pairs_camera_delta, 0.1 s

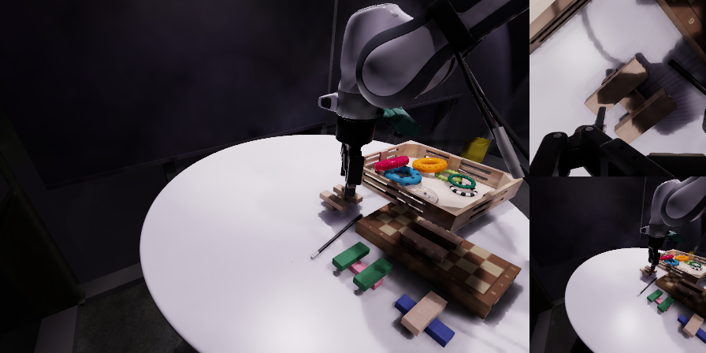R 192 21 594, 4 87 49, -17 49 -85, 88. Camera 387, -4 -87 -49

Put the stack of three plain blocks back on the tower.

position x=-2 y=+8 z=+23 rotation rx=-0.2 ry=+5.0 rz=+2.3 grip=-1
